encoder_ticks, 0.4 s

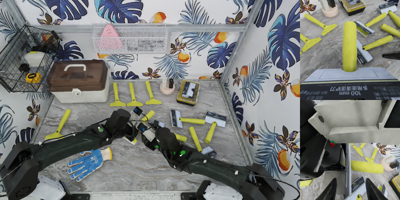R joints 50 66 31 12 15 -22, 269 -52 172, 76 52 -38, 64 -64 43, 50. L joints -48 87 57 -11 -3 -2, 298 -9 147, 54 -52 -66, -69 -72 0, 23. Camera -128 -61 883, 62 -1 -78, -1 -100 0
2616,2794,2402,2183,2215,1798,50,1506,3037,2700,1920,2014,2021,23

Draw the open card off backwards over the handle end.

2614,2799,2410,2186,2201,1784,50,1506,3037,2700,1920,2014,2021,0
